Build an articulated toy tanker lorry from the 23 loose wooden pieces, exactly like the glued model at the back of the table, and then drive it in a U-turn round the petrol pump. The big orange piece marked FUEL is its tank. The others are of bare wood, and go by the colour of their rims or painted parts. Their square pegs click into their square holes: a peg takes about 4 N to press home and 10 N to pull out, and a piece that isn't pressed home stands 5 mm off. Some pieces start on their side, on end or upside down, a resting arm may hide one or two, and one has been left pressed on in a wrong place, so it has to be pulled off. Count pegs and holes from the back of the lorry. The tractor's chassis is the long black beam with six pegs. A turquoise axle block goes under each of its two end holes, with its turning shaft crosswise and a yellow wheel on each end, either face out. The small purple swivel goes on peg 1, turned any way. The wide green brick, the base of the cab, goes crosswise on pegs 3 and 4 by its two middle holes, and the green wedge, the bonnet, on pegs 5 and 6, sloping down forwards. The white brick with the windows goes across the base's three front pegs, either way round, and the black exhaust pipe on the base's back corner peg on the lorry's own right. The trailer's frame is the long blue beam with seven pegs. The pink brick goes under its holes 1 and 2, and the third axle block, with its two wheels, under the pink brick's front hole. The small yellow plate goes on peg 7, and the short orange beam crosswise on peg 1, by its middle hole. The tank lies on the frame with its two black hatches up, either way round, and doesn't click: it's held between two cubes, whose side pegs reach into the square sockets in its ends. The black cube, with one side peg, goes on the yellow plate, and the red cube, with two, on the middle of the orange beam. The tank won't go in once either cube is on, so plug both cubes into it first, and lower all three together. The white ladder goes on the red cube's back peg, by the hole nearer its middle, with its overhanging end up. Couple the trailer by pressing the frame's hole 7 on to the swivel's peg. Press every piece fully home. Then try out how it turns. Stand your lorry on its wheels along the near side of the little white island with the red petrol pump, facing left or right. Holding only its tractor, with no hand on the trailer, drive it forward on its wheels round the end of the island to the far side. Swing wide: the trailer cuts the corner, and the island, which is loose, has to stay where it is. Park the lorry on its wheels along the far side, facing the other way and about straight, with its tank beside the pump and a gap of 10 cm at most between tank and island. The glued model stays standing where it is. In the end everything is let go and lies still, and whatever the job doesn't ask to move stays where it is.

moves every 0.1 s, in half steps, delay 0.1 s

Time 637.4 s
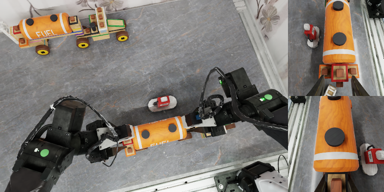C574 R534662274431570485480501598031 L486654263568572511519496402046

L502496500
L504496501
L504498501
hold
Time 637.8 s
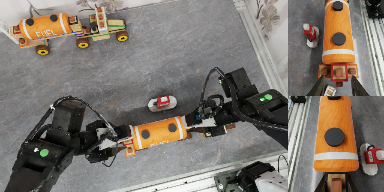C574 R534662274431570485480501598031 L486654263569572510519496402046

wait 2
L498492502498496502500
L494484501494492501500
L490476500487486503500
L484476499479478504500
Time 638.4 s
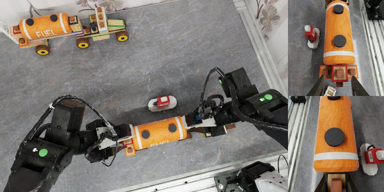C574 R534662274431570485480501598031 L486652264569571511520495402046

L477478495470470506500
L471482494464464507500
L466488495459460510505
L462494496457458511505
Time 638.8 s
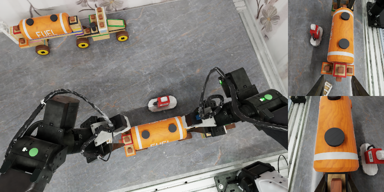C574 R534662274431570485480502598031 L484647265569572512532485406047

L460506497457456511500
L458518497454454513500
L460528497452454512500
L461530500452454512500
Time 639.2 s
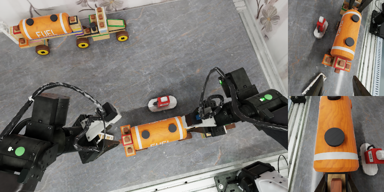C574 R534662274431570485480502598031 L479644265566575512549470418050

L463532502454454513500
L463534500454454515500
L465536501456454515500
L465536501456452515500
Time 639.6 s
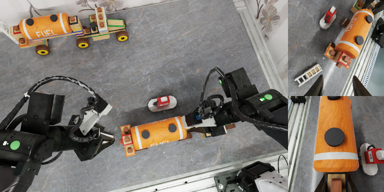C574 R534662274431570485480502598031 L475645266562578511565458437050

L467538501458452514500
L467538501458452514500
L469540502458452514500
L469540502458450515500
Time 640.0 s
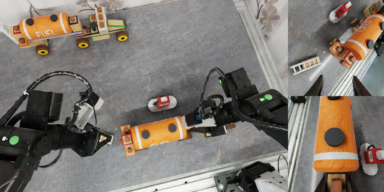C574 R534662274431570485480502598031 L472648266558581510577450460050

L469540502460450516500
L469540502460450516500
L469540500460450516500
L469542500460450516500
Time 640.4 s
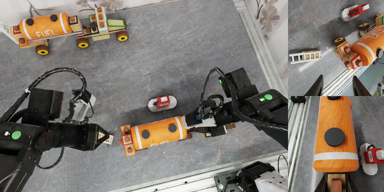C574 R535662274431571485480502598031 L470651267553584508584448486050

L469542500462448516500
L469542500462448516500
L470544498461448518500
L470546498461448518500
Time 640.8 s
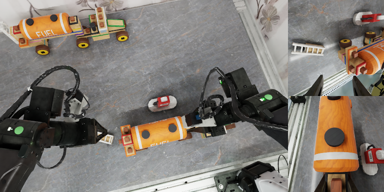C574 R535662274431571485480502598031 L467654267549587507586450513050

L470548496463448519500
L470548496463448519500
L470550496463446519500
L471554494463446519500
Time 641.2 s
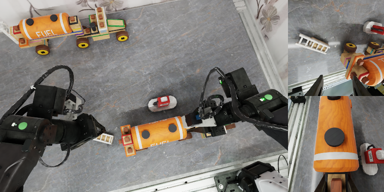C574 R535662274431571485480502598031 L466657268545589505581457539050

L471556494465446519500
L471558492465446521500
L472562490463446521500
L472564488463446521500
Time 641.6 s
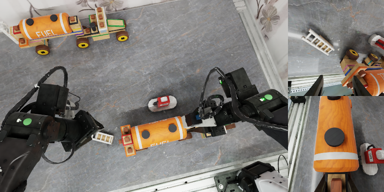C574 R535662274431571485480502598031 L464661269540591503570467563050

L472564486465446521500
L475564484464446523500
L477566485466448523500
L477566485467450521500
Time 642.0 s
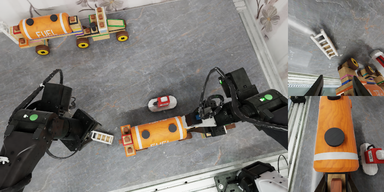C574 R535662274431571485480502598031 L462666269536593501554478582050

L479566481469454522500
L482564480471458520500
L484554478475470519500
L485550476478476518500
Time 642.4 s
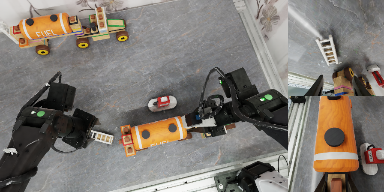C574 R535662274431571485480502598031 L461671270533595499535488593050

L484548478480480518500
L485548476480482516500
L487548475482488517500
L487548473484492515500
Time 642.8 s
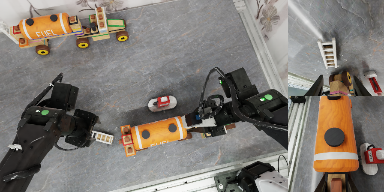C574 R535662274431571485480502598031 L461674271531595499527492596050

L489550473485496513500
L487548473487496514500
L487544475487498514500
L487536473487498514500
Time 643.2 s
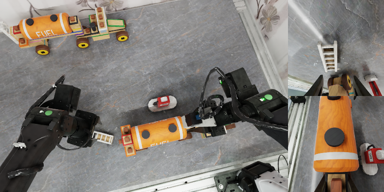C574 R535662274431571485480502598031 L462677270531595499524494597050

L487532475487500514500
L485532472487500514500
L485532472487500514500
L485532472487500514500
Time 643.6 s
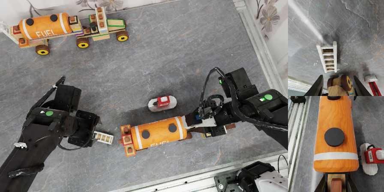C574 R535662274431571485480502598031 L462677270530595499524494597050

L487526475487500512500
L489516483492500509500
L494506490495500505500
L496502491
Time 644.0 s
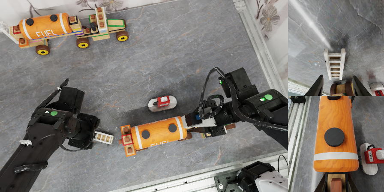C574 R535662274431571485480502598031 L460681268526597495524499597050

L500500492
L501500494
hold
hold
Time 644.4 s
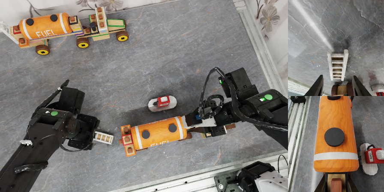C574 R535662274431571485480502598031 L460681267525597494524500597050

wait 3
L502512500
L504524501
L504526501
L505524507
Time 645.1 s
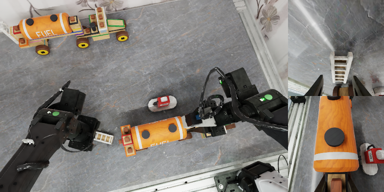C574 R535662274431571485480502598031 L460683266524597491524503597050

L505518513507500497500
L505518513507500497500
L506518511507500497500
L508518512507500497500
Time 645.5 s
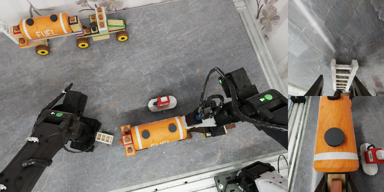C574 R535662274431571485480502598031 L460686265524597491525503597050

L507518514507500497500
L507514514507500497500
L505508513506498499500
L506502511506498499500
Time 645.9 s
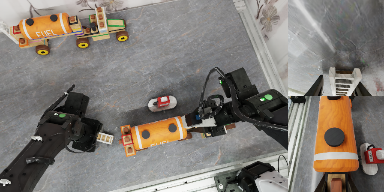C574 R535662274431571485480502598031 L460689265524597491525503597050

L503500513
L502500511
L502500511
L502500509
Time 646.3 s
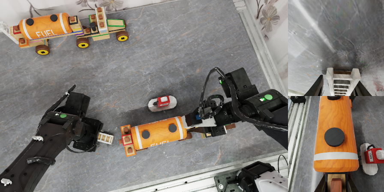C574 R535662274431571485480502598031 L461689266524597492524502597050

L501498506
hold
hold
L500498500500500498460
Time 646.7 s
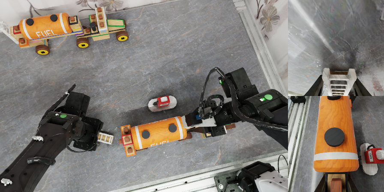C574 R535662274431571485480502598031 L461689267525597493524501597050

L500498500500500500460
L500498500500500500467
L500498500500502500470
L500498500500500500470
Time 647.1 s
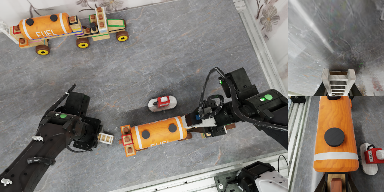C574 R535662274431571485480502598031 L461690267525597493524501597031

L500498500500500500470
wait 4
L500484500500502498490
L500468500
L502460500506512493490
L505456505511520488490
L507458506518530481490
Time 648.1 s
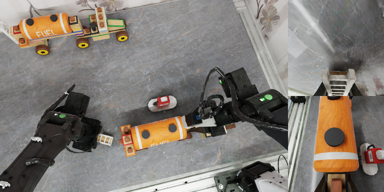C574 R535662274431571485480502598031 L461687266525597492526501596031

L507460506521538478490
L509464504524542474490
L513468499526546473490
L513474495526546473490
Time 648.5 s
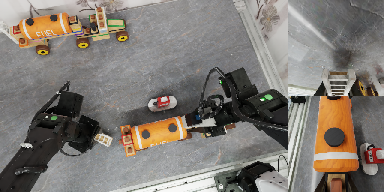C574 R535662274431571485480502598031 L462683267532595496541489590031

L515476495528548473490
L516474499535546473490
L516474501536546473490
L516474503538546473490
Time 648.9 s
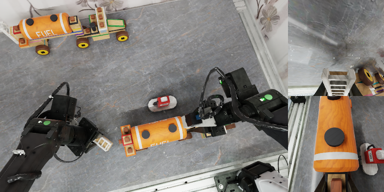C574 R535662274431571485480502598031 L463681264542591498557476578031

L517474508540546474490
L517474508542546474490
L517474508544544475490
L516472510546544475490
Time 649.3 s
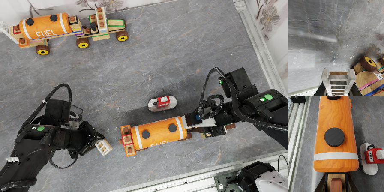C574 R535662274431571485480502598031 L464679263551586501568460561031

L516472510548542476490
L516472510550542476490
L514472509550542476490
L516470512552542476490
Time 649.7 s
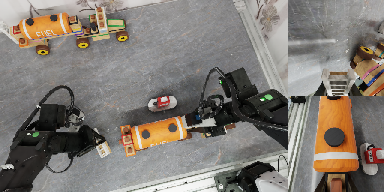C574 R535662274431571485480502598031 L465677262559581504574444539031

L516470512554540477490
L516470510556540477490
L514468509556538477490
L514468511558538478490
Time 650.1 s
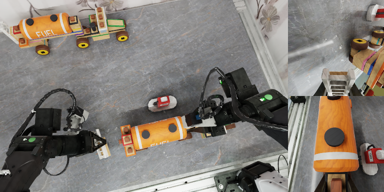C574 R535662274431571485480502598031 L466675261566575508573433514031

L514468511558538478490
L514466511560536478490
L514466511562536479490
L514464509561534480490
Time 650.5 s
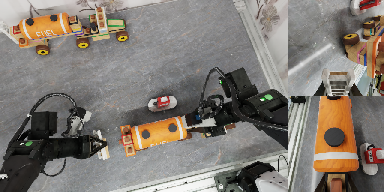C574 R535662274431571485480502598031 L467673261573567511568428487031

L514464509563534481490
L512464511563534481490
L512464511563532481490
L510464508565532481490
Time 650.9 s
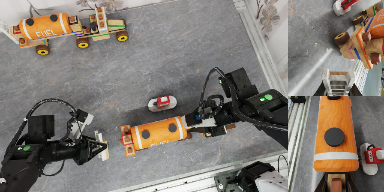C574 R535662274431571485480502598031 L468671260579560514560430461031

L513464507565530481490
L511460506567530482490
L513458507567528482490
L511458506567528482490
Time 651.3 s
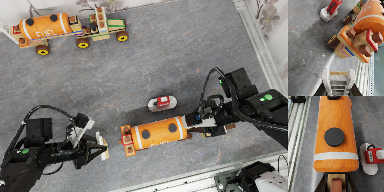C574 R535662274431571485480502598031 L469669260584552516550439438031

L511460504567526482490
L513460507567526482490
L513458505569526482490
L515458507569524484490
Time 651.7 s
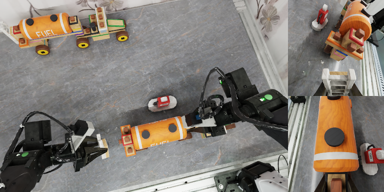C574 R535662274431571485480502598031 L470667259588544518539455420031

L515458505567522484490
L517462506563520485490
L519464508559518484490
L521466509554516485490
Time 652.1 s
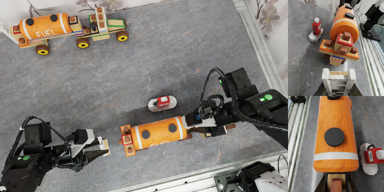C574 R535662274431571485480502598031 L471665259591537520530475408031

L521468509550514486490
L525468509539512488490
L524470511531510488490
L524470511522508491490
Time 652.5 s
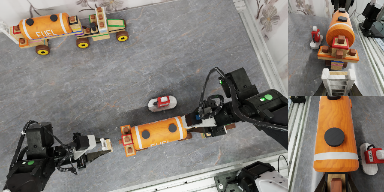C574 R535662274431571485480502598031 L474664260592532521526489404031

L520472510519506490490
L515474507514506491490
L509476506514504493490
L507478504512506492490
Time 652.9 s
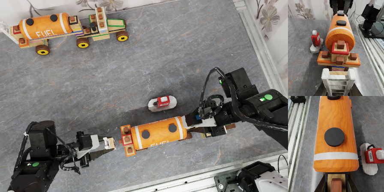C574 R535662274431571485480502598031 L476664261593530521525493403031

L508478502512506492490
L508480502512506492490
L506482501510506494490
L504486499507504495490
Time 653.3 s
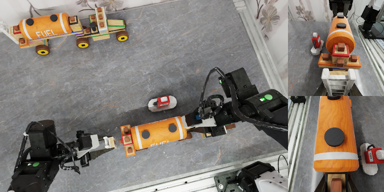C574 R535662274431571485480502598031 L476662261594528521524495403031

L502490498
L502494500
hold
hold
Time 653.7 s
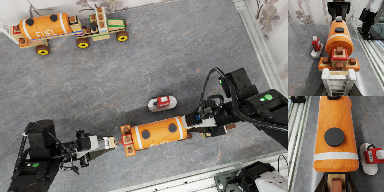C574 R535662274431571485480502598031 L477661261594526521522497402031

hold
hold
L504502501500496502490
L510504500500494502490
L510504500500494502490
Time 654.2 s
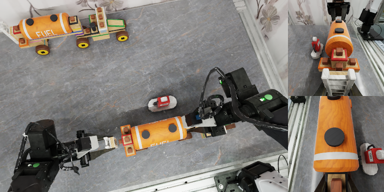C574 R535662274431571485480502598031 L478660261595525520522497402031

L507504508501492504490
L505502515501490506490
L501504513501490506490
L499506512501490506490
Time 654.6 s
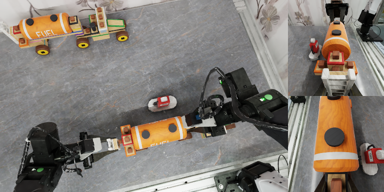C574 R535662274431571485480502598031 L480660260595524520522497402031

L496508511501490504490
L496508509501492504490
L496506509501494504490
L496506509501494506490
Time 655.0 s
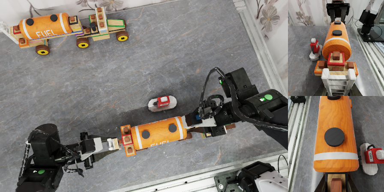C574 R535662274431571485480502598031 L480660260594525522523497403031

L496504507501494504490
L497502505
hold
hold
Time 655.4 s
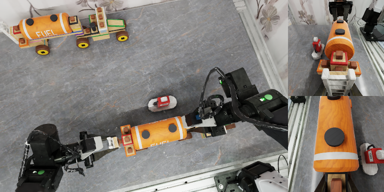C574 R535662274431571485480502598031 L479661261593526525526498403031

hold
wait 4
L502498500
L504498499500502500490
L504498499
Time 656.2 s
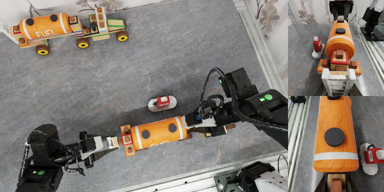C574 R535662274431571485480502598031 L479661261593527525526498404031

L506498499500504500490
L506498501
L507498504
L509498504500506500490
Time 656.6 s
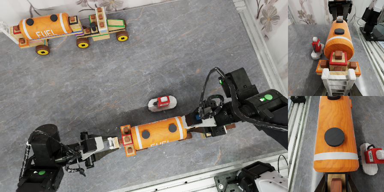C574 R535662274431571485480502598031 L480661261593527524525498403031

L511498506
L509498508
L507496506
L507498506
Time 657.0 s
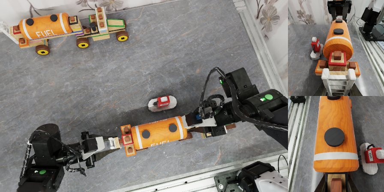C574 R535662274431571485481502598031 L480661261594527523525498403031

L507496506
L507498506
L507498506
L506498501
hold
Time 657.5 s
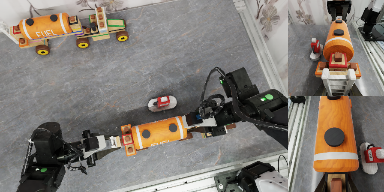C574 R535662274431571485481502598031 L481661262594527522523498403031

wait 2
R492494498499498504490 L504496501500502498490
R488490497500498508490 L508494500
R485486495500496510490 L513492499503504497490
R481482494499496514490 L516490499505506497490
R479478493499494516490 L519490498505506497490
